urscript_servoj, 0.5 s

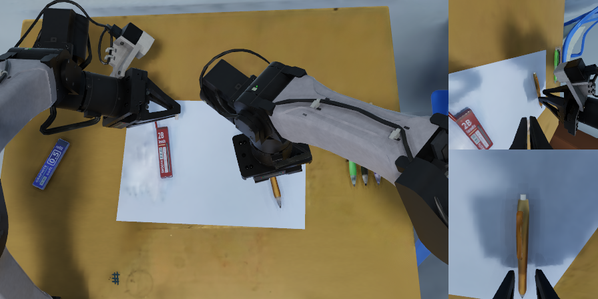R joints 50 126 95 -60 1 36, 263 4 26, -2 -2 -100, 24 -97 2, 24. L joints -4 106 65 -37 53 -5, 341 157 87, 6 -79 -61, -10 -61 79, 4. Camera -6 15 871, 34 7 -94, 1 -100 -7
servoj([0.8662, 2.1952, 1.6610, -1.0506, 0.0145, 0.6239]) # right
rq_move(187) # right
servoj([-0.0670, 1.8549, 1.1263, -0.6380, 0.9175, -0.0911]) # left
rq_move(243) # left

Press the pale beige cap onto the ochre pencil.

servoj([0.8724, 2.2227, 1.6419, -0.9961, 0.0208, 0.6298]) # right
rq_move(188) # right
servoj([-0.0670, 1.8549, 1.1274, -0.6386, 0.9129, -0.0911]) # left
rq_move(255) # left
